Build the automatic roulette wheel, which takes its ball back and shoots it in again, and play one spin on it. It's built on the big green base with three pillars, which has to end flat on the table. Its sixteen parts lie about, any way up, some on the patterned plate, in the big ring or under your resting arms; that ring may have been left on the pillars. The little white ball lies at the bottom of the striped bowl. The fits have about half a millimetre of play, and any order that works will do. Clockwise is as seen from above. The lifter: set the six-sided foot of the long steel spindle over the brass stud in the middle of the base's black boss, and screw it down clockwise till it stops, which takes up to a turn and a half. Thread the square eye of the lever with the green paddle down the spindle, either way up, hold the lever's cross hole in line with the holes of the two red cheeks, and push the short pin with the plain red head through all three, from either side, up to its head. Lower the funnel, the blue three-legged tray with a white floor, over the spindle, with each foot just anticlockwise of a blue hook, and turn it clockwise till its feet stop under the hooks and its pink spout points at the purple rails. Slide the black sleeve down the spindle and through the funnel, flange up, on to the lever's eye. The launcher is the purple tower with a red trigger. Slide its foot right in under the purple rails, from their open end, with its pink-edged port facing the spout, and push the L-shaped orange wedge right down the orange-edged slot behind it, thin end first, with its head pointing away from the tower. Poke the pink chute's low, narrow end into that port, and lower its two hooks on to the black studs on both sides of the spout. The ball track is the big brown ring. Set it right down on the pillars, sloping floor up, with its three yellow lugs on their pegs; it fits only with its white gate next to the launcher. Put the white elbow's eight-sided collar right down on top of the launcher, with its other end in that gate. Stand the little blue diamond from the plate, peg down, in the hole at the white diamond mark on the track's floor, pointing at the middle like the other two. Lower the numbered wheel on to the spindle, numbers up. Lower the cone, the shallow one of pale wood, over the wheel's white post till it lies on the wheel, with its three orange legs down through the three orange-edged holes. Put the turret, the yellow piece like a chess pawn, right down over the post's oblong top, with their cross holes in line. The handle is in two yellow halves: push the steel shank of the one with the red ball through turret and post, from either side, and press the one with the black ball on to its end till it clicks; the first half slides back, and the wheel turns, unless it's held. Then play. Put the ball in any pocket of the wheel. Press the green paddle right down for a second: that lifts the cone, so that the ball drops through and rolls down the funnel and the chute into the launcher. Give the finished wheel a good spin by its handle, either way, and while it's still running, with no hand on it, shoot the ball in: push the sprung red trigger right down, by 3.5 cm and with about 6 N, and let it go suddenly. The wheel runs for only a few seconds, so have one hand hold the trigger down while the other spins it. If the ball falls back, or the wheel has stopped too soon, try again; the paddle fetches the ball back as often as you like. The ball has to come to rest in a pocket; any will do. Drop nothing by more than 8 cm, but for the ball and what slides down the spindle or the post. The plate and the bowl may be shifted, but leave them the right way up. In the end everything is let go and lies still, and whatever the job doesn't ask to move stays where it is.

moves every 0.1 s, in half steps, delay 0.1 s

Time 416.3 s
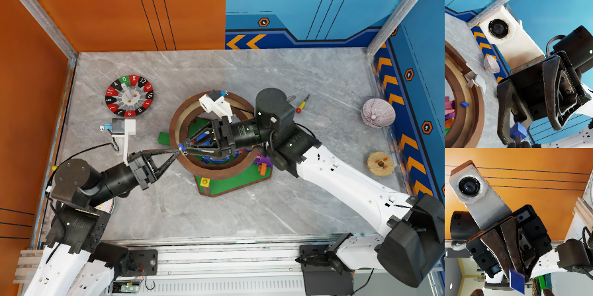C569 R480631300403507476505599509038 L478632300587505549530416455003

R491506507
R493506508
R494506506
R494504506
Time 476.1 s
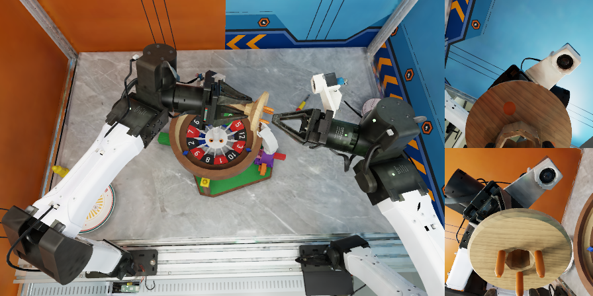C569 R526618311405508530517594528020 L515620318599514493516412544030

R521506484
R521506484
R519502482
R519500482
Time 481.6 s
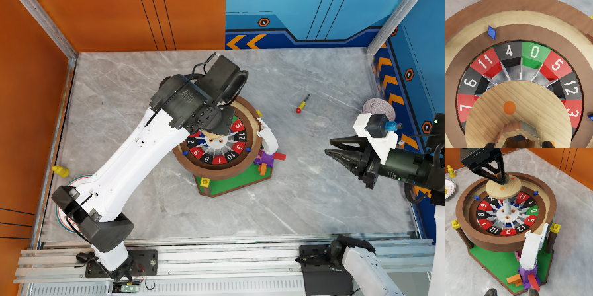C569 R555627300423545546552502585020 L497649326511592538596501471031

L505518504492508499500
L505518504492508499500
L502516505494506500500
L502522505494504500500
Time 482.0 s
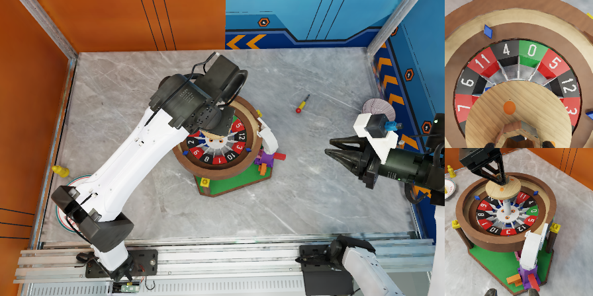C569 R555627300423545546552502585020 L497649326512592536595500469031

L502528505496504501500
L502534507
L504532508
L505520510
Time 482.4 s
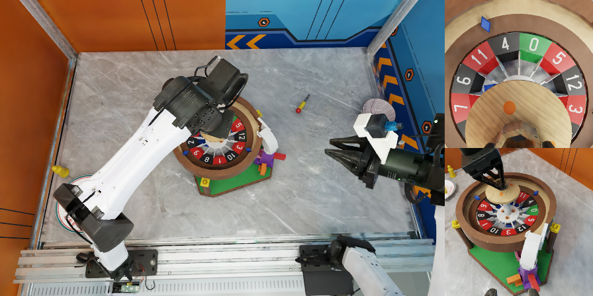C569 R555627300423545546552502585020 L497653325511594534595501468031

L504514508
L504508506502502494500
L506506502502502494500
L506500502502504494500
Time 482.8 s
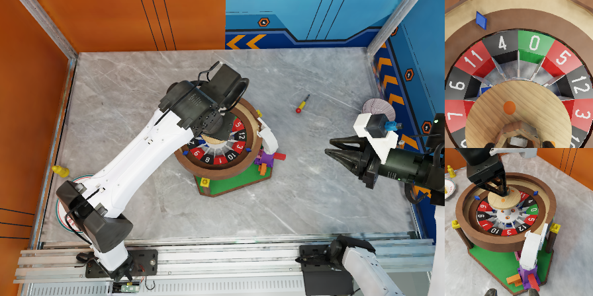C569 R555627300423545546552502585020 L497657326510594533595501468031

L506496502502504494500
L506492502503504492500
L506490502503502492500
L506490502502502494500
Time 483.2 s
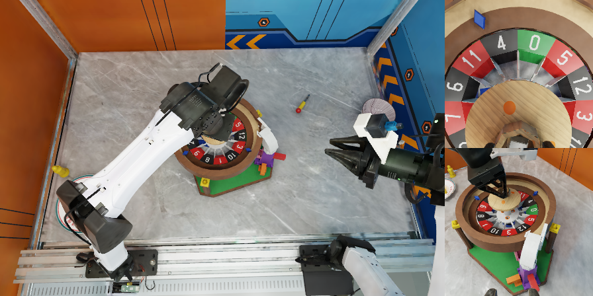C569 R555627300423545546552502585020 L497658326510594533595501468031

L506490502502502494500
L503492503502502494500
L503492503
L501494503
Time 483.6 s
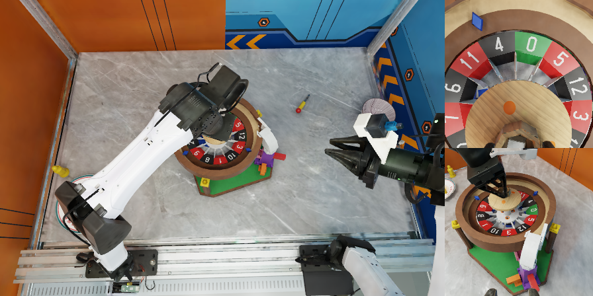C569 R555627300423545546552502585020 L498657326512593534595500467031

hold
hold
hold
hold
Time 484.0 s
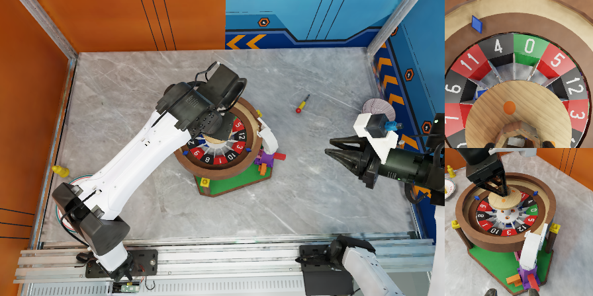C569 R555627300423545546552502585020 L498657326513593534594499467031

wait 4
L500506500
L503508499503498503500
L501514498505496504500
L500516500507492505500
L497516501507492505500
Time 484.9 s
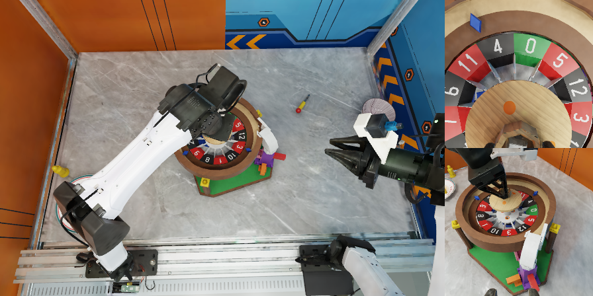C569 R555627300423545546552502585020 L497659326512593534595500467031

L499510502508494503500
L500502500506496502500
L500502500506496500500
L500502500506496500500
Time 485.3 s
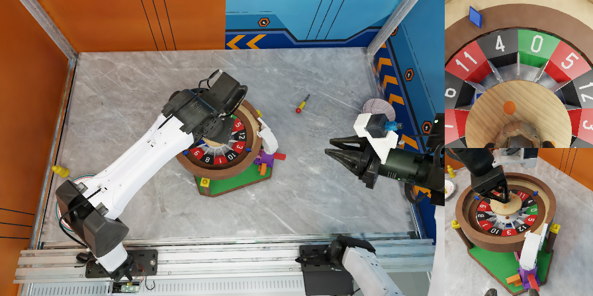C569 R555627300423545546552502585020 L497663326510593535595501469031

L498508499
L500506500
L500506500
hold
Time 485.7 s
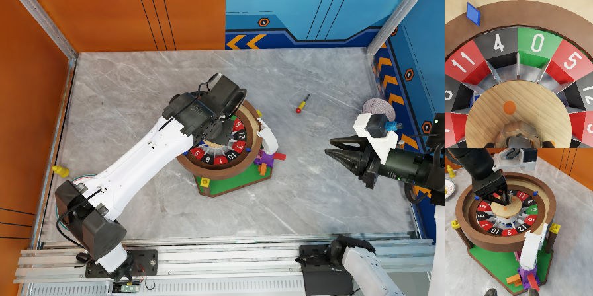C569 R555627300423545546552502585020 L497665326510593535595501469031

L500496500
L500492500
L500490500
L499490497
L499492497
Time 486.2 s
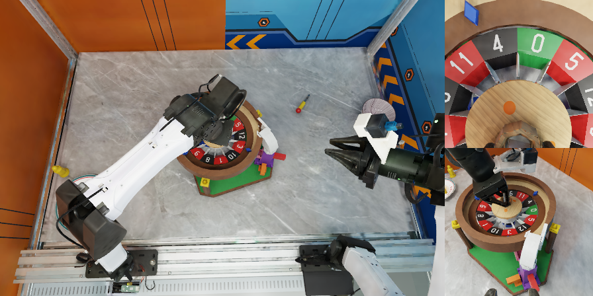C569 R555627300423545546552502585020 L497666327510593535595501469031

L498492499
L498494499
hold
hold
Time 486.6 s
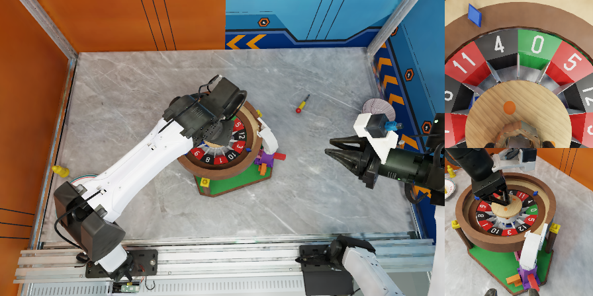C569 R555627300423545546552502585020 L497665326510592537595501470031

hold
L500502500497498501500
L500504500496496499500
L500504500
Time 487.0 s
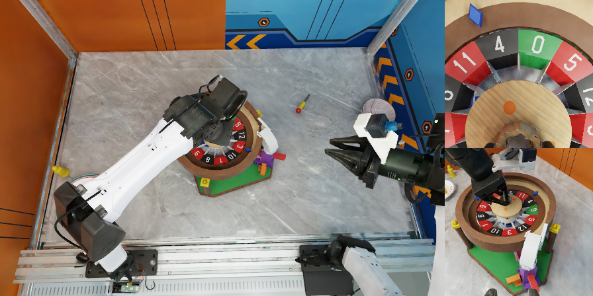C569 R555627300423545546552502585020 L497665326510592537596502471031

L500504500
L501508498
L501510498
L501514498
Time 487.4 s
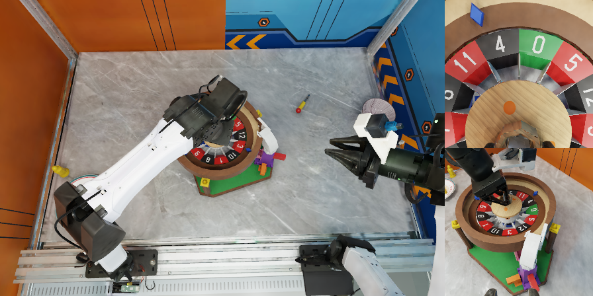C569 R555627300423545546552502585020 L497665326510592537596501472031

L501520498
L503522499
L503518499
L503512499
L503510499
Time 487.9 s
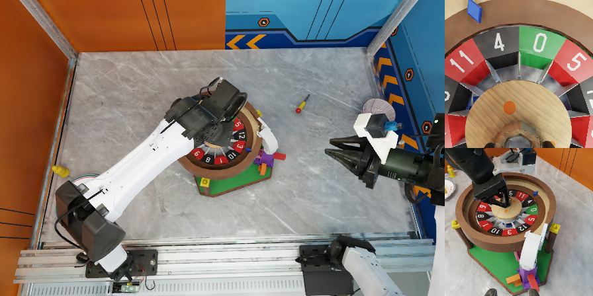C569 R555627300423545546552502585020 L497667326509593537596501472031

L503508499
L503508499
L501508498
L503506499
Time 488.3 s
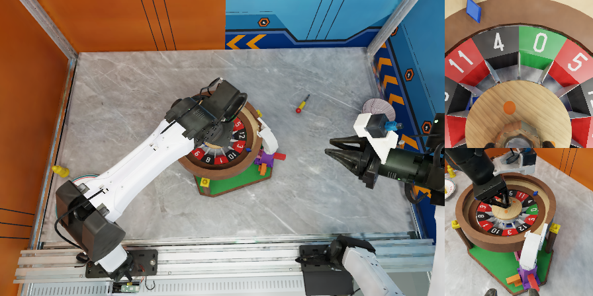C569 R555627300423545546552502585020 L497667326510592537596501472031

L503506499
L503502499
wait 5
L500506500
L497510501
L497516501
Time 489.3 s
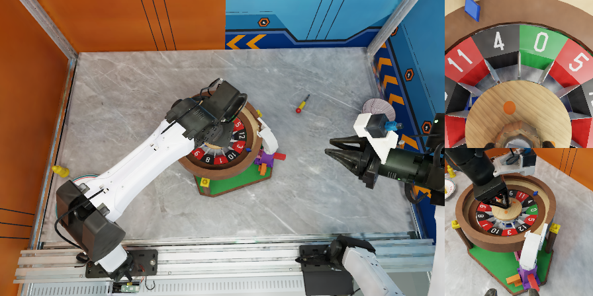C569 R555627300423545546552502585020 L497668326510593537596501472031

L497520501
L497520503
L497512503
L497510501
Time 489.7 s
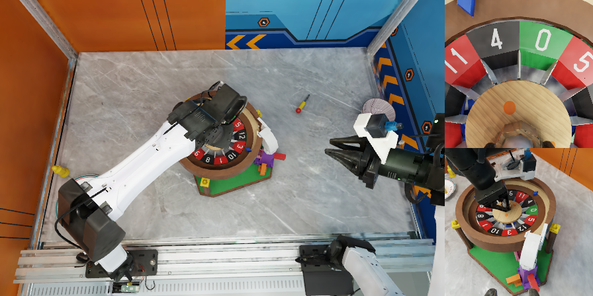C569 R555627300423545546552502585020 L497671326510593536596501472031

L497510501
L497508501
L497506501
L496506501
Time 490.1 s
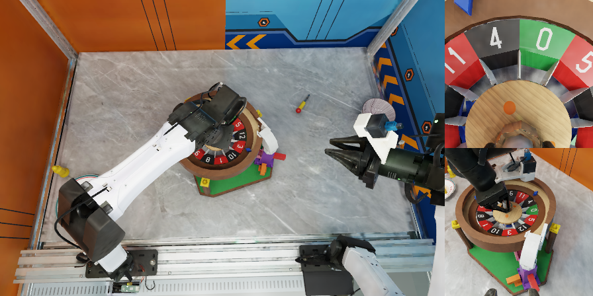C569 R555627300423545546552502585020 L497671326510593536596501472031

L496506501
L496506501
L496506501
L497506501
L497506501
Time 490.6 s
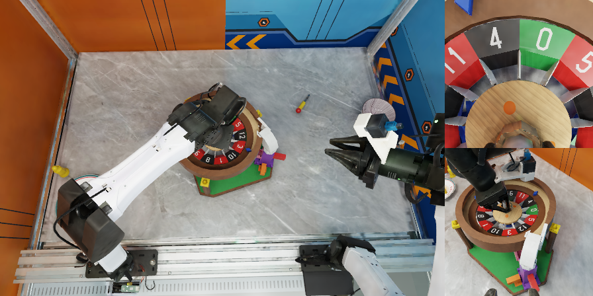C569 R555627300423545546552502585020 L497671326510593537596501472031

L497506501
L497506501
L497506501
L497506501
L498502499500500500514
L500500500500500500511
L500498500500500500506
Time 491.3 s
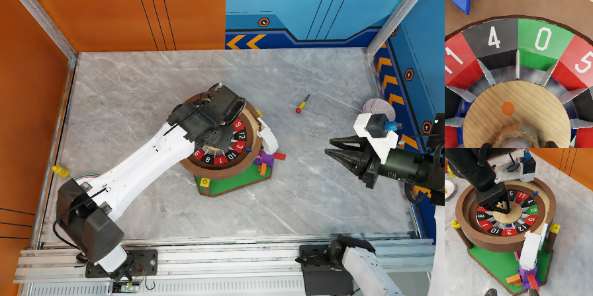C569 R555627300423545546552502585020 L497672326511593536596500471039

L501490504
L499490504
L499490504
L499490504
L499490504
L499490504
L499490504
L501490504
L499490504
L499492504
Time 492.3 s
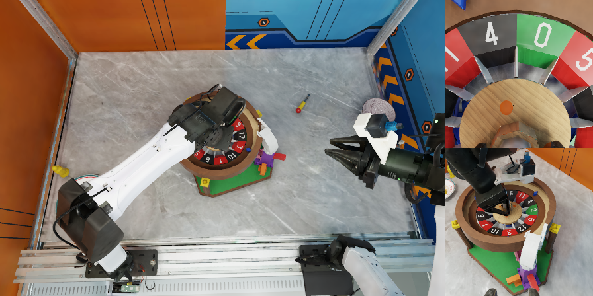C569 R555627300423545546552502585020 L497672326511593536596499471042

L497496501
hold
hold
L499490496
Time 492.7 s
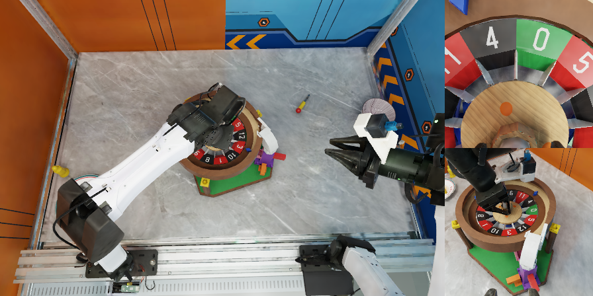C569 R555627300423545546552502585020 L498672326511593536596499471042

L502482490500502500500
L493460474498496499500
L483440460497490501500
L456424446494472504500
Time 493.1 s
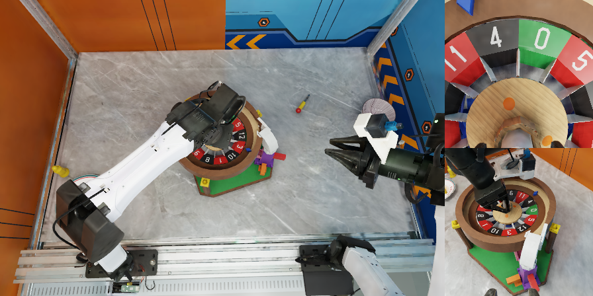C569 R555627300423545546552502585020 L497669326510593536596500472042

L432414437494454506500
L399436455495436509506
L374462477495422513506
L360494504497416514500
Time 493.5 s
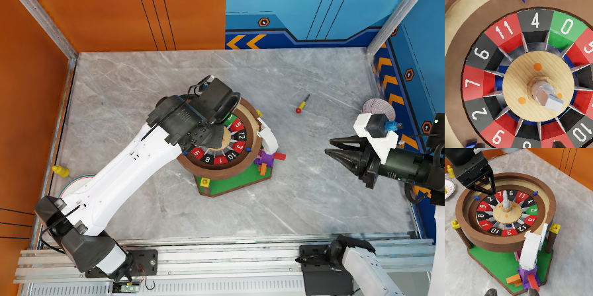C569 R555627300423545546552502585020 L488656320502593537600501492046

L353508525501412515500
L354512528505412515500
L356514522507414515500
L357518514507416515500
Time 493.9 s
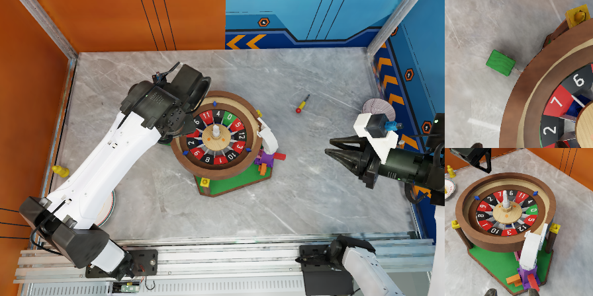C569 R555627300423545546552502585020 L466655326482592534594505535047

L355520507509418516500
L354520498510418519500
L356516492510420519500
L357510484512420519500
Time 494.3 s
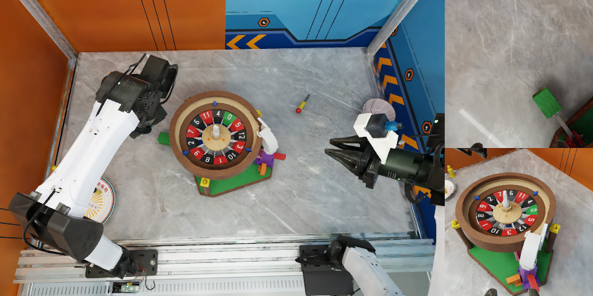C569 R555627300423545546552502585020 L444657330463589528570507571047

L357508478513420522500
L357512465513422524500
L360512457512422526500
L364522453512422526500
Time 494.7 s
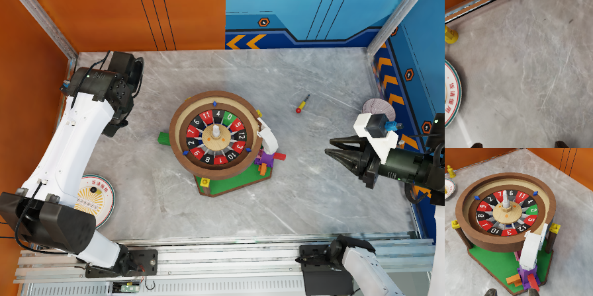C569 R555627300423545546552502585020 L421658329448583517536503593047

L368526452512422526500
L380558454506426524500
L390586462503430522500
L406622466495436519500
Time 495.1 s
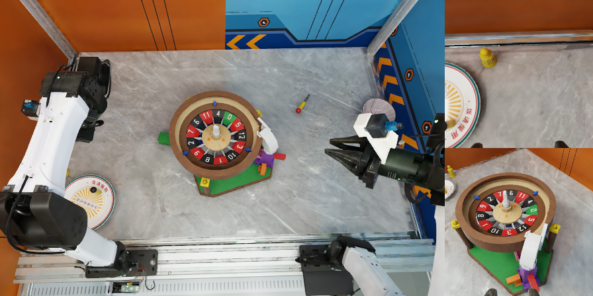C569 R555627300423545546552502585020 L400661323437577500496497600047

L418642468492440516500
L430636464493450514500
L437626462495456513500
L448598462496470511500
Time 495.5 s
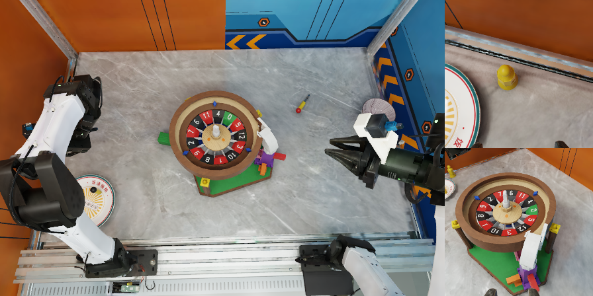C569 R555627300423545546552502585020 L387681318436574477466500594047

L455578466497482509500
L468554471495492507500
L477540477494498506500
L488530481492500505500
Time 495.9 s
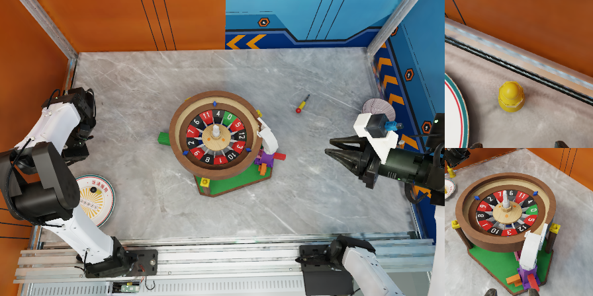C569 R555627300423545546552502585020 L379691315437573472456496590047

L496524482488502504500
L499520478487502502500
L500518477485502501500
L501518475483502500500
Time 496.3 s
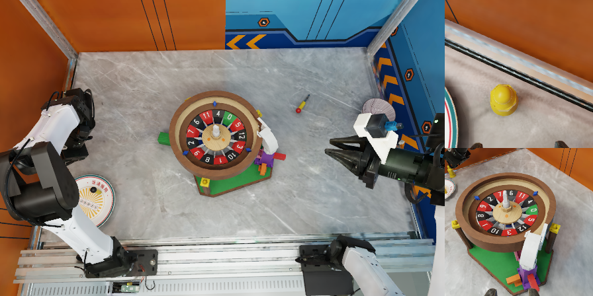C569 R555627300423545546552502585020 L378692316436573474456493589047

L501518473483502500500
L503516475485500501500
L502512482487500500500
L502504488494500500500
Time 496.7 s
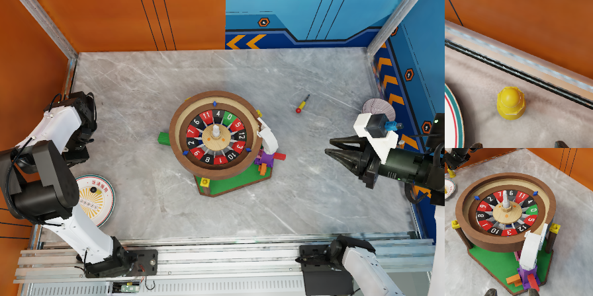C569 R555627300423545546552502585020 L378694314436571471456497590047

L501498492
L502498494
L501496498
L500496500
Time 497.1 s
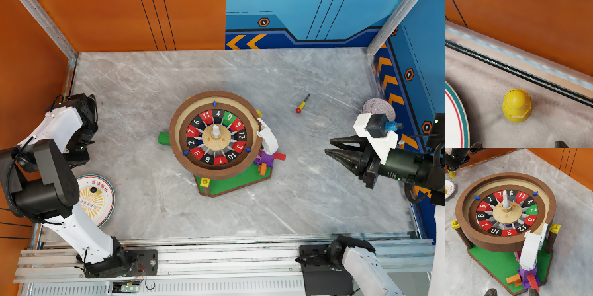C569 R555627300423545546552502585020 L378695312436570469456499590047

L500496500
L500496500
L501496503
hold
hold
hold
L499496502
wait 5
L491508497
L479518492
L472528490
L470530493
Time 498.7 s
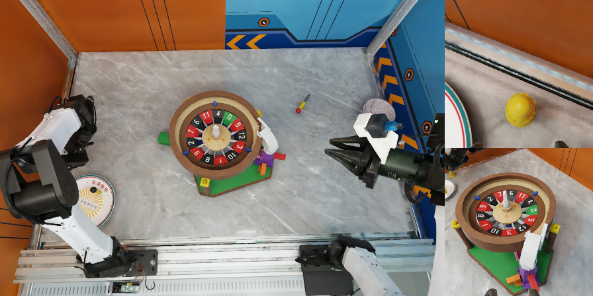C569 R555627300423545546552502585020 L377696311436570468456500590047

L475526499
L478524503
L482522504
L483518505
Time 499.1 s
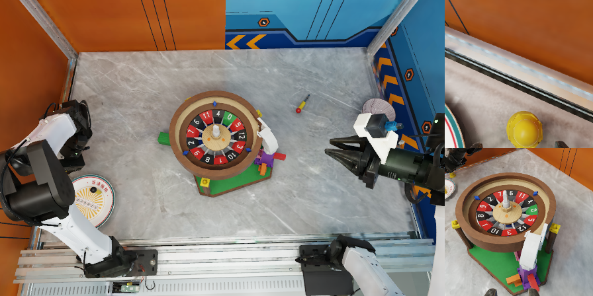C569 R555627300423545546552502585020 L374699309437571468455500589047

L483518505
L484520503
L483522500
L487520502
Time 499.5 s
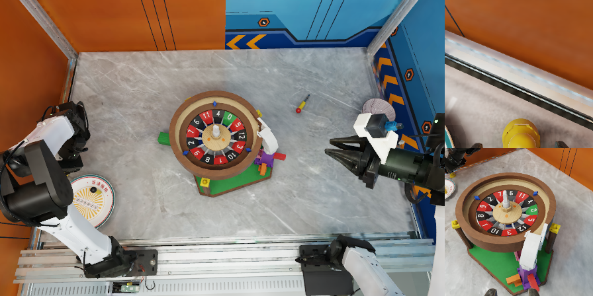C569 R555627300423545546552502585020 L372700308437571469456499590047

L490516503
L494514504
L497514503
L497514501
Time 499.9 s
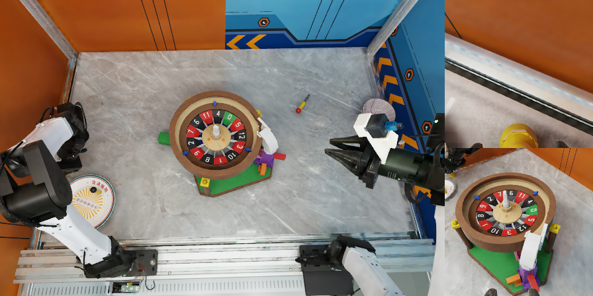C569 R555627300423545546552502585020 L371701309437571470456499590047

L497514501
L497512501
L497510501
L498510499
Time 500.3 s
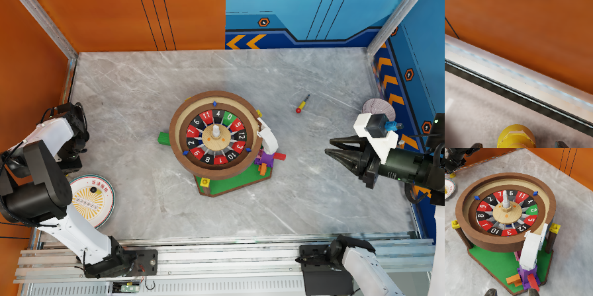C569 R555627300423545546552502585020 L370701309436571470456498590047

L501508498
L501506498
hold
hold
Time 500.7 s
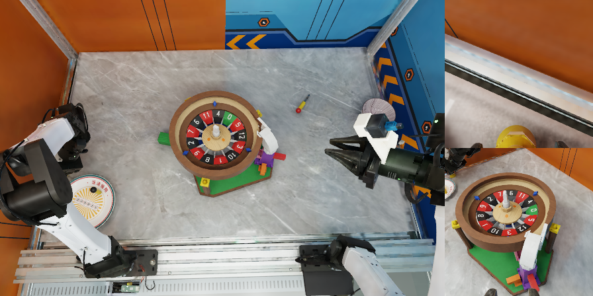C569 R555627300423545546552502585020 L370702309436571470457499590047

hold
L501500498498500499460
L501500498498500499460
L500500500498500499474
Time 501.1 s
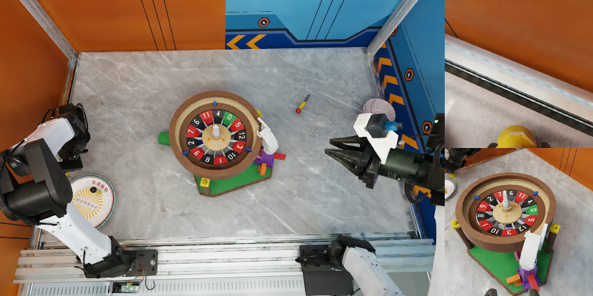C569 R555627300423545546552502585020 L370702309436570470457499590025

L500500500499500497478
L500500500499500497478
L500500500499500497478
hold
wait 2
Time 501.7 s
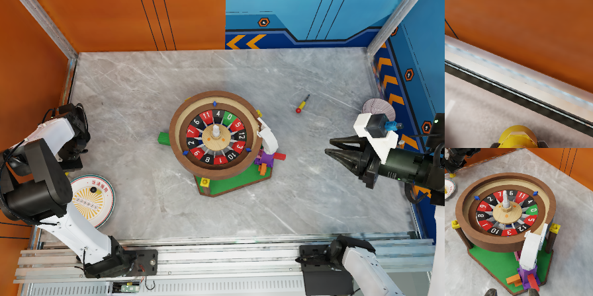C569 R555627300423545546552502585020 L370702309436570470457499590024

hold
hold
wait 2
L501490503
L501482503
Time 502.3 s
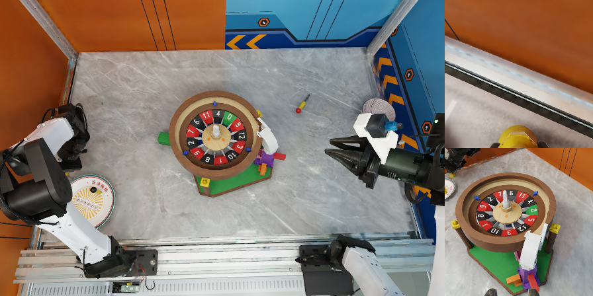C569 R555627300423545546552502585020 L370702308436570469457500590024

L504462508502504501490
L509446512503506499490
L526436527500520489490
L546426544501534481490
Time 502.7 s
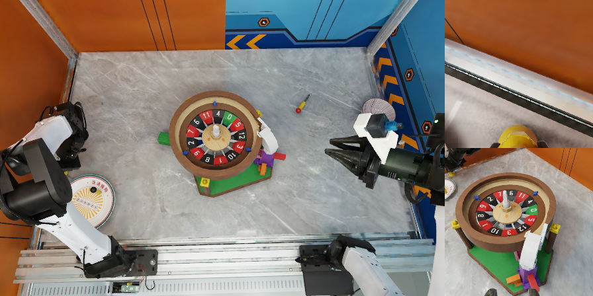C569 R555627300423545546552502585020 L370700309437571467458504591024

L573426563498552470490
L595432573497566463490
L607438573494576457490
L612442566492580457490
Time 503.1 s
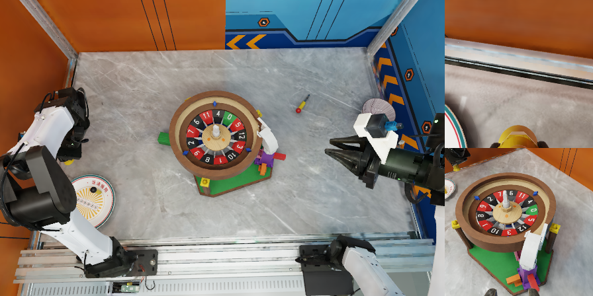C569 R555627300423545546552502585020 L380691318441578480482511598024

L615438559494584459490
L618434556497586461490
L622430551500588464490
L623426547504588465490
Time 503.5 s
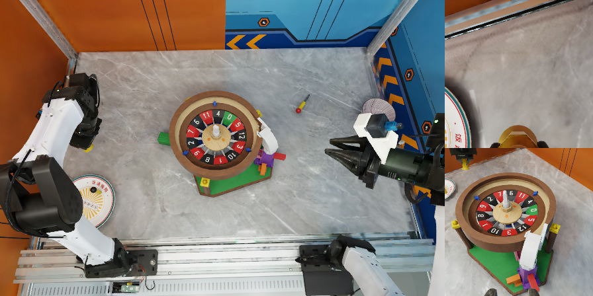C569 R555627300423545546552502585020 L396685327454589496525517595024

L626422540505590468490
L628420534507590469490
L630416524511592470490
L630414518513592471490
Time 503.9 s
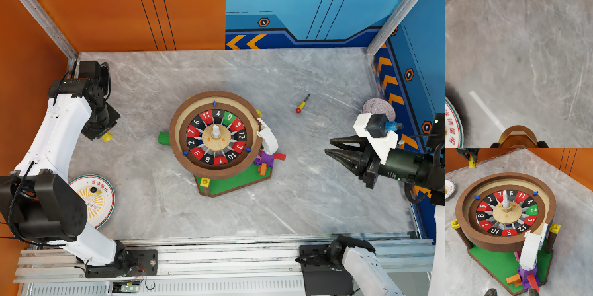C569 R555627300423545546552502585020 L414676332471595510565512575024

L630410507517592472490
L631406503518592473490
L630404494522592474490
L629402490524594475490
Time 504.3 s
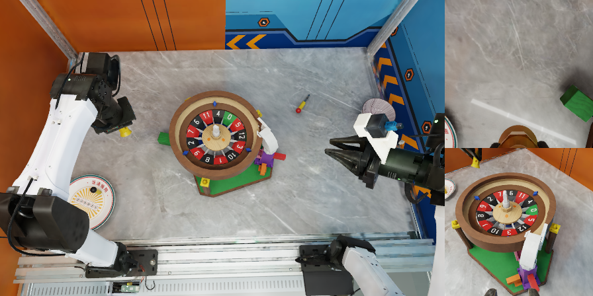C569 R555627300423545546552502585020 L432667332491598519592501539024

L626400482528594476490
L626398476530594475490
L624402475533594474490
L627406474536596473490
